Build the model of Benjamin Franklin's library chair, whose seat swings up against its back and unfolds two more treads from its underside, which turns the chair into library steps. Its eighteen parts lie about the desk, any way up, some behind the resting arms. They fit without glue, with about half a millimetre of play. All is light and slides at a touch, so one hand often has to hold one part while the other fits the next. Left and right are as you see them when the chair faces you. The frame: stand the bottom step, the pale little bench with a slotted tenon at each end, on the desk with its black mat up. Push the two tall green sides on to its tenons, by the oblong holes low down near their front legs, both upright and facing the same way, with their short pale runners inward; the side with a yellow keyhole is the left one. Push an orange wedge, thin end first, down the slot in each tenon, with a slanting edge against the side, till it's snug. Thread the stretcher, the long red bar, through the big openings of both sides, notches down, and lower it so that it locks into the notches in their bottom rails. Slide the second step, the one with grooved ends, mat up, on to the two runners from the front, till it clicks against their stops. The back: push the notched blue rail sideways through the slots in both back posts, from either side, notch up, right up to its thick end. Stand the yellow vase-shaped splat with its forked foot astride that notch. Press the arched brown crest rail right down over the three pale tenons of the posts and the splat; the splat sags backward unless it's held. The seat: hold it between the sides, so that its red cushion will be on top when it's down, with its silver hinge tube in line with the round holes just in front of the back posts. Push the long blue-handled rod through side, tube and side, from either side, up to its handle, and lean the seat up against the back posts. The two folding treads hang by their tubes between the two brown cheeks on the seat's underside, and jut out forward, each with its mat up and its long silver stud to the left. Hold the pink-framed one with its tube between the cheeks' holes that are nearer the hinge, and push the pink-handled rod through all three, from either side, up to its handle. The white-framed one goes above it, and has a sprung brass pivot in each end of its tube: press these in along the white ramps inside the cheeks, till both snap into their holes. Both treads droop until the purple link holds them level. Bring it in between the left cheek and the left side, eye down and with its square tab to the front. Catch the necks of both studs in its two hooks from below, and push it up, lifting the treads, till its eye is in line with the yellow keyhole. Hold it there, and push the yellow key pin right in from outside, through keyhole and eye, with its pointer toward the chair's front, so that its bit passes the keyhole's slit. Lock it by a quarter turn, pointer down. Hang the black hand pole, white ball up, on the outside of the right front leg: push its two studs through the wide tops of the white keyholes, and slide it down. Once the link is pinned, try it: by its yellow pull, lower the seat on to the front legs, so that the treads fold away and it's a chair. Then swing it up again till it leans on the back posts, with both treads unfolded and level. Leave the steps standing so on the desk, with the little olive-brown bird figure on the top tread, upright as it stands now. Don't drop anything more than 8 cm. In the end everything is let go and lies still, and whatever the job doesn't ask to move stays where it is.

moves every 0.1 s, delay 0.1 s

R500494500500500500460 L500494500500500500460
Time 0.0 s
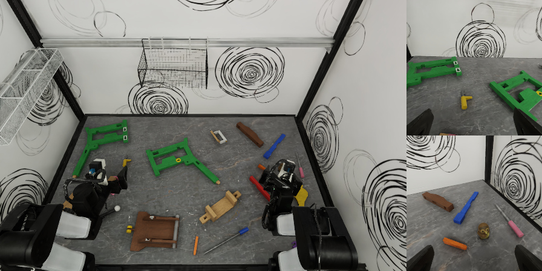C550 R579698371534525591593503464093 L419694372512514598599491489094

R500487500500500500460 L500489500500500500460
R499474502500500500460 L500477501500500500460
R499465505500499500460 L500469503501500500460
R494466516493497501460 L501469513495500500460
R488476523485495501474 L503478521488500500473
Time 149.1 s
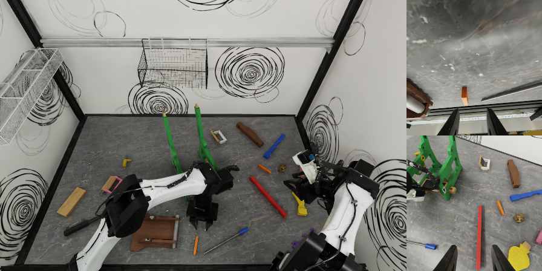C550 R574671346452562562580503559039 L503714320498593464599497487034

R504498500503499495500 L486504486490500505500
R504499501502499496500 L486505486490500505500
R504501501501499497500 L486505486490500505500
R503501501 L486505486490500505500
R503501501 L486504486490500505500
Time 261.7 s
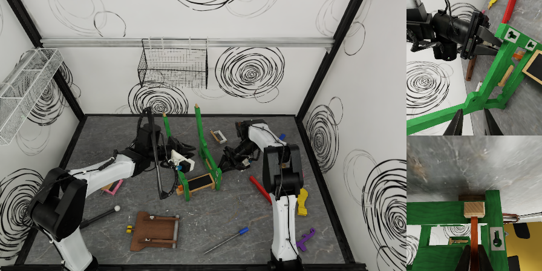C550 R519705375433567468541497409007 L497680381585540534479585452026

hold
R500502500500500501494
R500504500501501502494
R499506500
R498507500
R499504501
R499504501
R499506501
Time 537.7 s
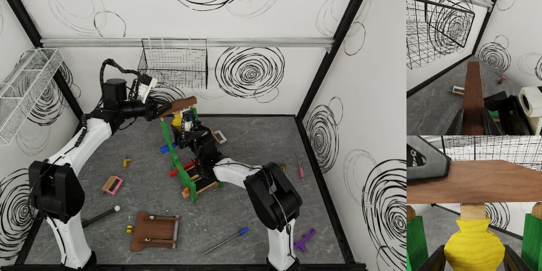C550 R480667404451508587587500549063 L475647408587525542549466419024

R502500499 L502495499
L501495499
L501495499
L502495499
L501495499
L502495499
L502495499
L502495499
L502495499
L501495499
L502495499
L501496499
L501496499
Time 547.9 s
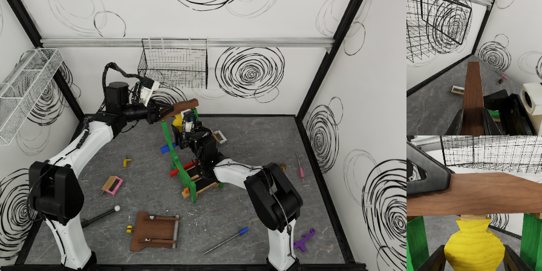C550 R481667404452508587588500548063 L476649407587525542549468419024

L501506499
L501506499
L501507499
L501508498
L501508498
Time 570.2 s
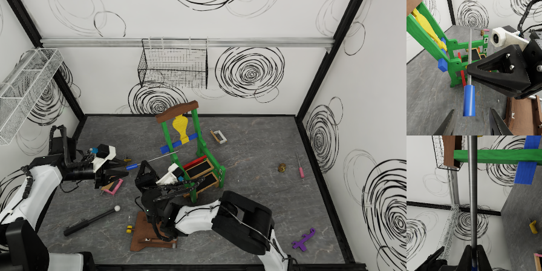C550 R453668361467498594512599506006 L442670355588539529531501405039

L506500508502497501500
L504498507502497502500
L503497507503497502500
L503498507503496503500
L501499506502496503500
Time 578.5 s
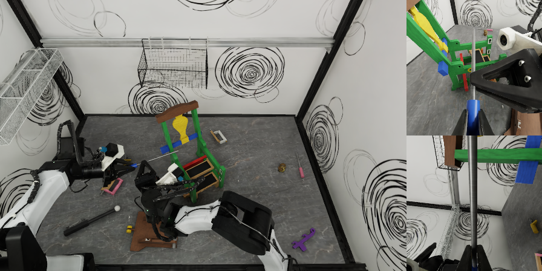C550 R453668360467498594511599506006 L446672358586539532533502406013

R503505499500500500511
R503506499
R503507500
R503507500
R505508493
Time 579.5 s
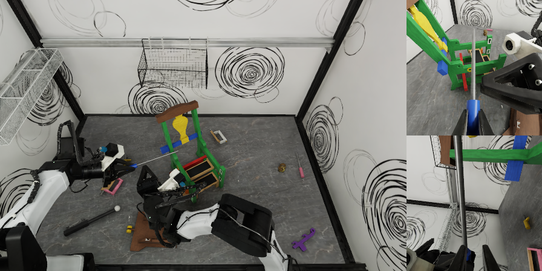C550 R454671356466499594513599506018 L446672358586540531533501406013

R510493491 L489500499498496501490
R509495495 L478500496495491501490
R507496497 L461502488490484502490
R506497497 L448503481485478503490
R501499498500499494500 L442506471480474504490
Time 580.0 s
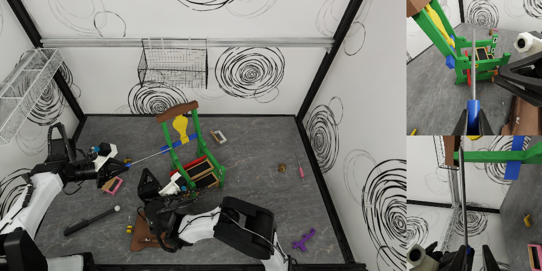C550 R456670353467498594511599506018 L439670357583540539543499410013

R496502499501498488500 L441509463476472504490
R488507500501496478500 L445508468480475507490
R481510502502494471500 L449506476485479510490
R474517503502490462516 L458505486491486512490
R472527503502487455516 L463506493494490513490
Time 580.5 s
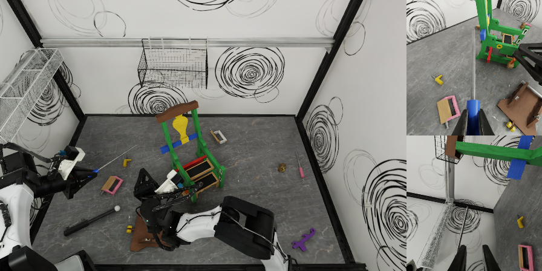C550 R452671354465502594527596508021 L415668350562553558573491432013

R472538502501485449509 L472506496495494511490
R474546503501483446500 L477507497496495509490
R479553503500482444500 L485509497495497505490
R483556502499481444500 L490511496495498503490
R489555498499479445500 L494510497495499501490
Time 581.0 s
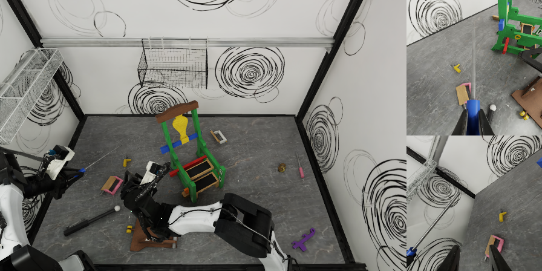C550 R440677354454521586569570520033 L406667349550559563578500438013

R493555496498478446500 L495509497495499501490
R500555493497476447500 L496509497495499500490
R504554492496475448500 L496509497495499500490
R510553488494473449500 L496508497495499500490
R514551486493472450500 L496508497495499500490
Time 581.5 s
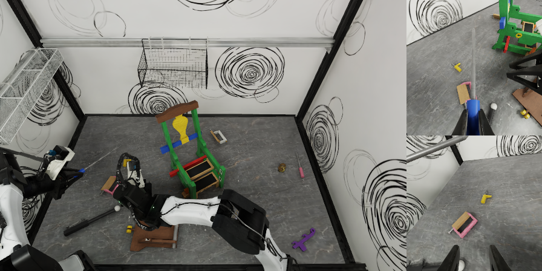C550 R436690353453549574588523541033 L405667349550559563578501438013

R521549482491470451500 L496508497495499500490
R526547479489469452500 L496509497495499500490
R533544475487467454500 L497509497495499500490
R537540473485466455500 L497508498496500500490
R543535468482465457500 L498506498497500500490
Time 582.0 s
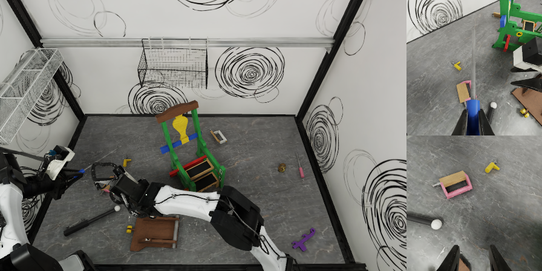C550 R441700347463576553570485570033 L405668349549560563579500438013

R546530466480465459500 L498506498497500500490
R550525463478466462500 L498505498
R552520462477467465500 L498505498
R551515462477471469500 L498505498
R549511464477474473500 L498505498497499500490
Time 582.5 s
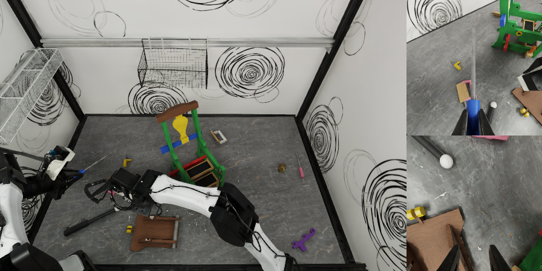C550 R453704338482595526529480594033 L405668349550561562578500438013

R542516469480479478500 L498505498497499500490
R536521474482484482500 L498504498
R527526482487490487500 L498504498
R520529487490495490500 L498504498
R517525491492498492500 L498503499
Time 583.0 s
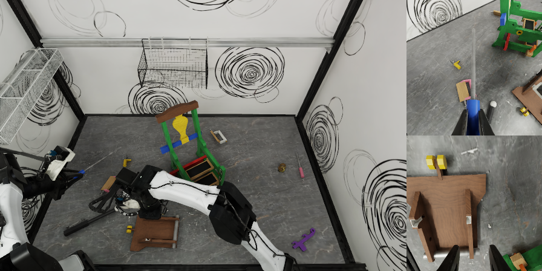C550 R462705330495600508505492600033 L405669349549561562579500438013

R513520493494499493500 L499503499
R511515495495500495500 L499503499
R511513496495500495500 L499503499
R511513495495500495500 L499503499
R511513495495500495500 L499503499
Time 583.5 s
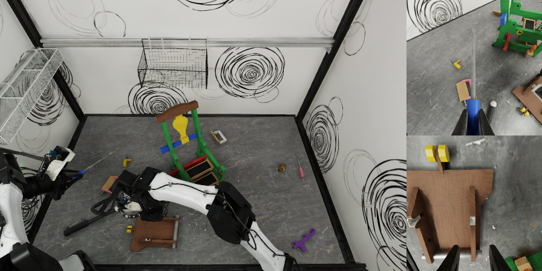C550 R463708329497600507503494600033 L405669349549561562579499438013

R511513495495500495500 L499503499
R511512495495501495500 L499502499
R512513495495501494500
R512513495495501494500
R512513495495501494500
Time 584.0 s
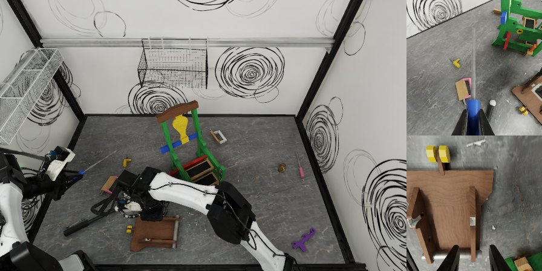C550 R463708329496600506503494600033 L405669348549562561579498438013

R512513495495501494500
R512513495495501494500
R511511496496501495500
R509508496497500496500
R506503497498500498500
R503501498
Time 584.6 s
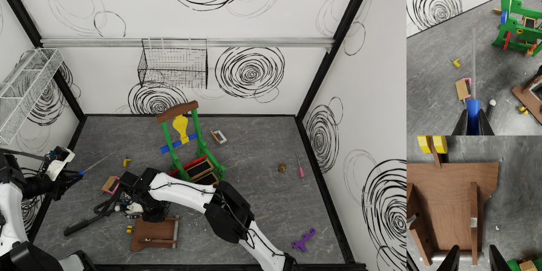C550 R465711329500600504503496600033 L404669348549562561579498439013

R503501498
R503500498
R503500498
R503500499
R503500499
R503500499
R503500499
R503500498
R502500499
R501499499
R501498499
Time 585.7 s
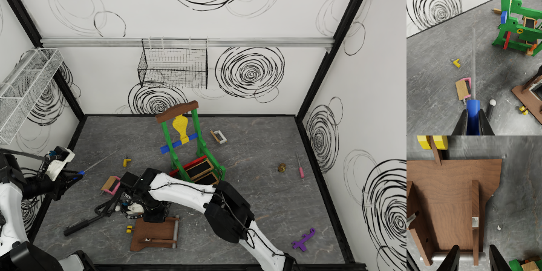C550 R465711329500600503503497600033 L404669348549562561579498439013

R501498499
R501502500
R501506500
R501511501
R499512502
R497510503
R495509503
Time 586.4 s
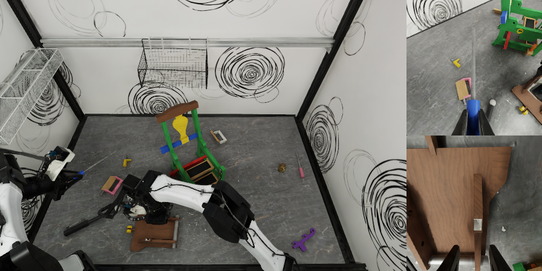C550 R467715328503600502503498600033 L404669348549562561579498439014

R495509502
R496510501
R496509501
R496509501
R496509501
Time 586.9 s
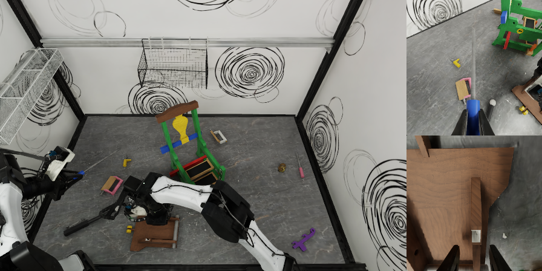C550 R467718328502600502503498600033 L404669348549562561579498439014

R497507501
R497505501
R497503501
R497502500
R498502500
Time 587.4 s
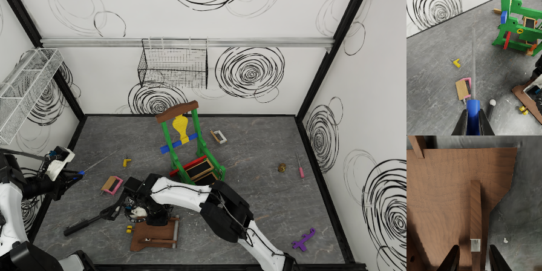C550 R466719329501600502503498600033 L404669348549562561579498439014

hold
hold
hold
R500500499500500499467
R500500499500500499467
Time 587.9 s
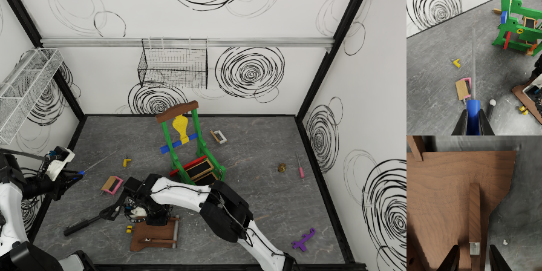C550 R466720329501600502503498600024 L404669348549562561579498439014

R500500500500500499486
R499500500500500500493
R499500500500500500493
R499500500500500500493
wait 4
R499488500
R499477500
R497461510503504507493
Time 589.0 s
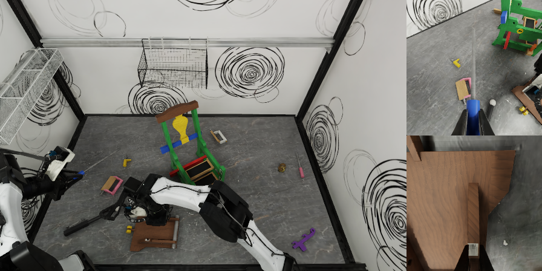C550 R466719329501600502503498600008 L404669348549562561579498439014

R495447519506509514493
R496430533510515525493
R494412544514521535493
R495399549517523542493 L509508502498503496490
R494396550519523545493 L517516504496507491490
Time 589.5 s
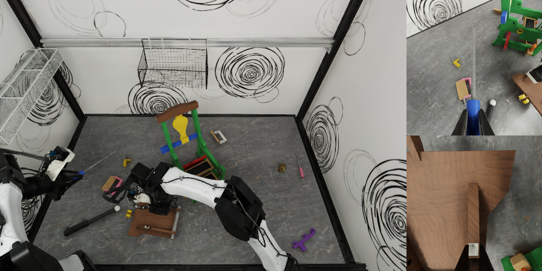C550 R468706337487599510517493598008 L404670348549562561579498439014

R498399545518522545493 L533530504492512485490
R502401541518521545493 L547540502490516479490
R508400540519520545493 L556543501488517475490
R513397541521520546493 L558539502487516473490
R516410552524520544493 L552531509487513475490
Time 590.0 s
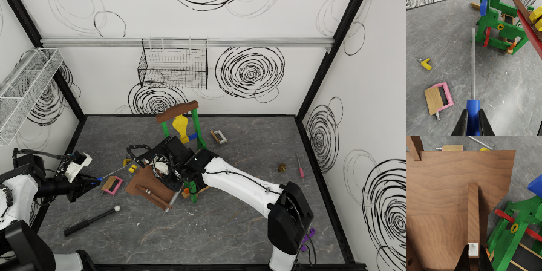C550 R474679353453581535547489588008 L418683349569559542565475428014

R518424561525521542493 L547524514488510476490
R518445564524520536493 L537515516491506481490
R518457563523519532493 L531509515493504484490
R517457553522516528493 L523502511496501489490
R516455548523515526493 L519498509498500492490
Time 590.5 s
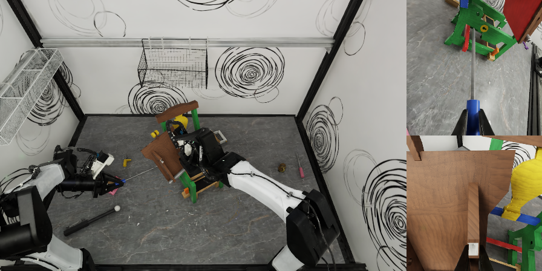C550 R485672373444556561570493571008 L432694354584548524548452426014

R517456541522513523493 L515496507499500494490
R518460537520513521493 L514496505499500494490
R520462531519512519493 L514497503499500495490
R520461528519511518493 L513497503499500495490
R519461524518510516493 L511498500499500495490
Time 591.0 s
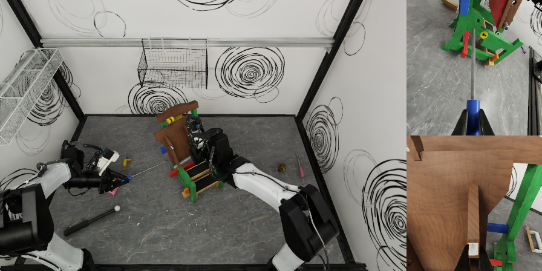C550 R492672385447540574580495560008 L436694357585547523547451427014

R517461521517509515493 L508498498499500495490
R513462517516508514493 L507498496498500495490
R511465514515507513493 L507499494498501495490
R507471513514506512493 L507499494498501496490
R505475512512505511493 L507499494499501496490
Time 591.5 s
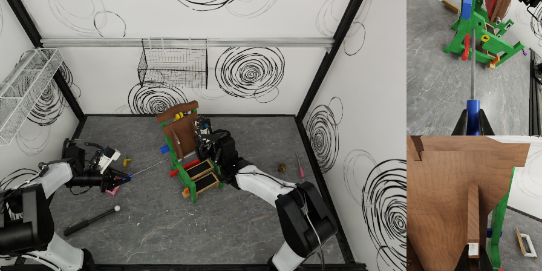C550 R497673391450532580584496554008 L437693359585546524547451427014

R503476511512505510493 L507499494499501496490
R503476510511504509493 L507499494499501496490
R503471508511504509493 L507499493498501496490
R503470507511504509493 L507499493498501496490
R504470506510504508493 L507499493498501496490
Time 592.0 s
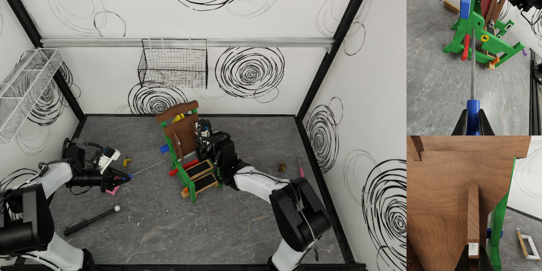C550 R496676392449530581584497554008 L437693359585546524548451427014

R504470506510504508493 L507499493498501496490
R504470506510504508493 L507499493499501496490
R504470506510504508493 L507499493499501496490
R504470506510504508493 L507498494499501496490
R504470506510504508493 L506497496500501497490
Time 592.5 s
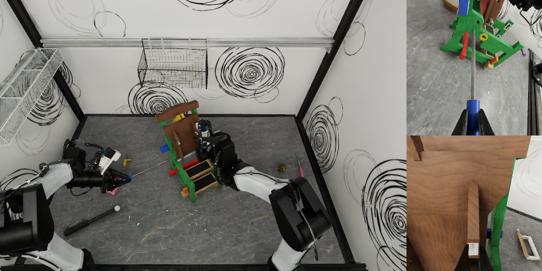C550 R496676392449529581584497554008 L437694358586546524547449428014

R504470506510504508493 L505497496500501497490
R504470507509504507493 L505497496500501497490
R504470507509504507493 L505497496500501497490
R504470507509504507493 L505497496500501497490
R504470507509504507493 L504497496
R504470507509504507493 L504497496
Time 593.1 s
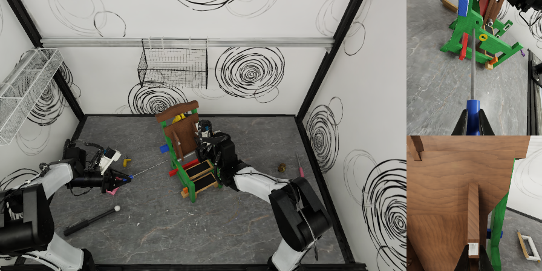C550 R496676392449529581584497554008 L438694358586545524547449428014

R504470507509504507493 L504498497
R503471506509504507493 L504498497
R503472506509504506493 L503499497
R502475504508503505493 L503499497
R501478503507502504493 L503499497
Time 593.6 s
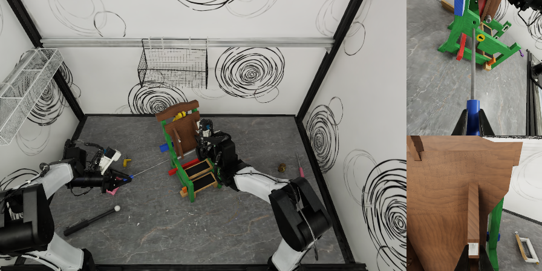C550 R497674393451525584586498551008 L438693358587544523546448428014

R500482501505500504493 L503499497
R499485499504499503493 L503499497
R498486499503498502493 L503499497
R497487498503498502493 L503499497
R497487498503498502493 L502499497
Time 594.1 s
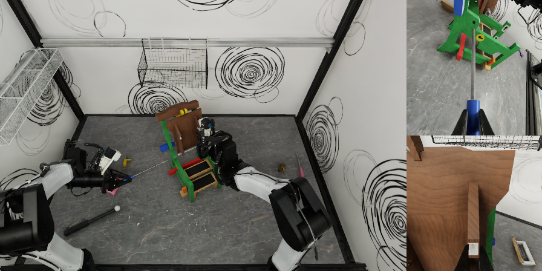C550 R498672395453522585587498549008 L438693358587544523546448428014

R497487498503498502493 L501498498
R497487498503498502493 L501498499
R496487498503498502493
R497488498503498502493
R497488498503498502493
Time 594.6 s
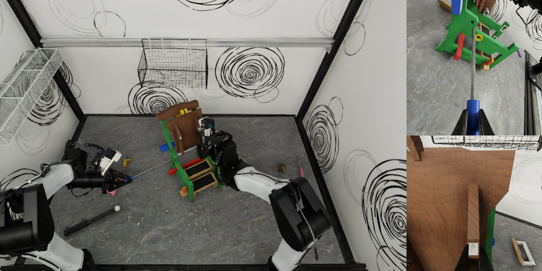C550 R498671395453522585587498549008 L439693357587543523545447428014

R497489498503498502493
R497489498502498501493
R497490497
R497491497
R497491498
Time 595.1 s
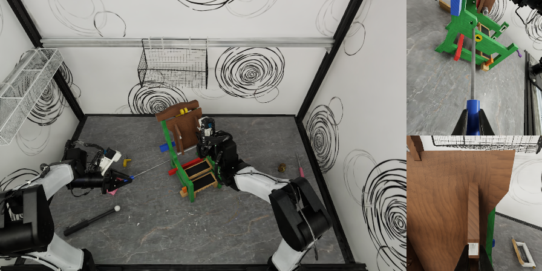C550 R498671395453521586587498549008 L439693357587543523545447428014

R497491498
R497490497
R497490497
R497491498
R497491497
R497491497
R497491497
R497490498
R497490498
R497491498
R497490498
R497490498
R497490498
R497490498
R497490498
R497491498
R497494498
R498499498
R498503499
R499504499
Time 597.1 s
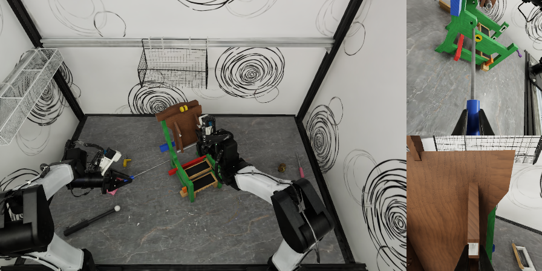C550 R498667395452518586587499549008 L439693357587543523545447428014

R499504499
R499503499
R499503499
R499503499
R499503499
R499503500
R499503500
R500503500
R500503500
R500503500
R499503500
R500503500
R500503500
R500503500
R500503500
R499503500
R499503501500501500493 L499500501
R499504502 L499500501501501500490
R500505504500502500493 L498500502
R500506505 L497500503
R499507506500503500493 L497500504500502500490
R499508507500503501493 L497500505
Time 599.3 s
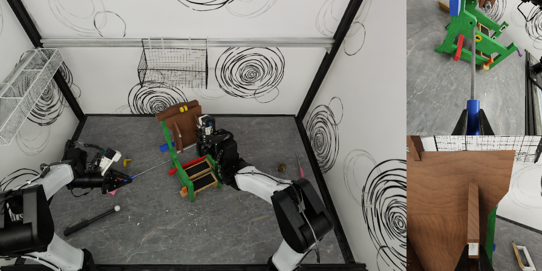C550 R498668395452519585587499550008 L439693357587543523544448427014

R499509508500504501493 L497500507500502500490
R498510508500504501493 L496501506500502499490
R497511508500504501493 L496501506
R496511508500503501493 L496501506
R496510508 L495500507500501499490
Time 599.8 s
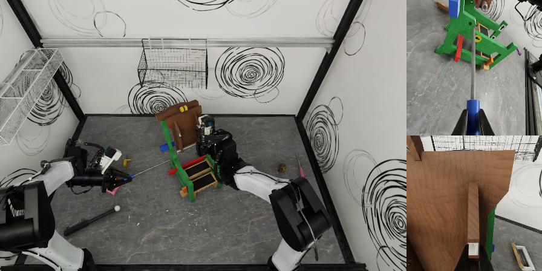C550 R498669395453519586588498548008 L439693358588543521543449425014

R497510508 L494500509
R498511507 L495500509
R498512506 L497501507
R498511506 L499501506
R498511505 L500501506
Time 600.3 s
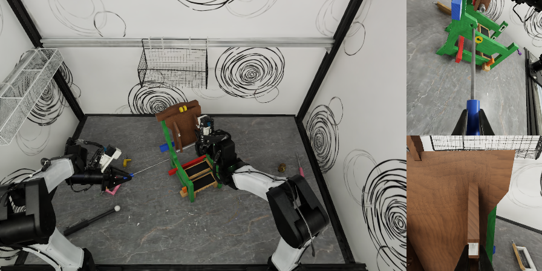C550 R497670397453518587588498548008 L438693359588543521542449425014

R499510505 L501501506
R499510504 L502501506
R499510504 L501501505
R499510504 L501501505
R499510504 L500501504
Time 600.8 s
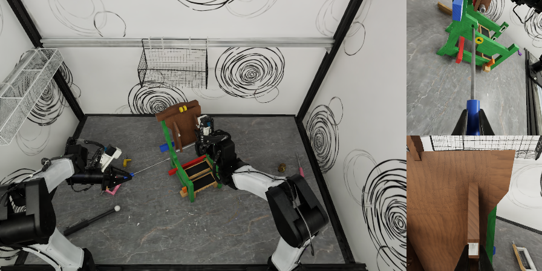C550 R497670397453518587588498548008 L438693360588543521542449425014

R499511504 L500501504
R499511504 L500501504
R499510504 L500501503
R499511504 L500501503
R499511504 L500501503
R499511504 L500501503
R499510504 L500501503
R499510504 L500501503
R499510503 L500501503
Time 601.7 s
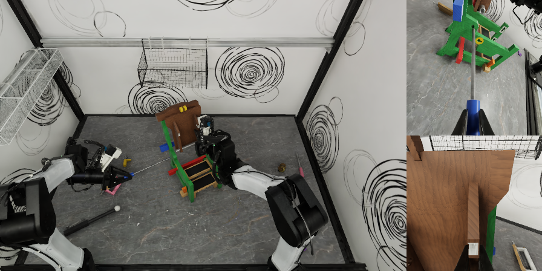C550 R497670397454518587588499547008 L438693360588542521542449425014

R499507502 L499500503
R499506502 L499499502
R499507502
R499507502
R499507502
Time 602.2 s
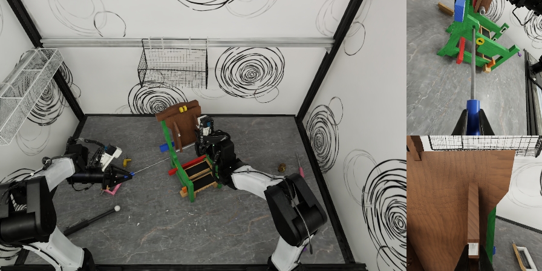C550 R497671397454518587588499547008 L438693361588542521542448426014

R499507502
R499507502
R499506502
R500504501
hold
hold
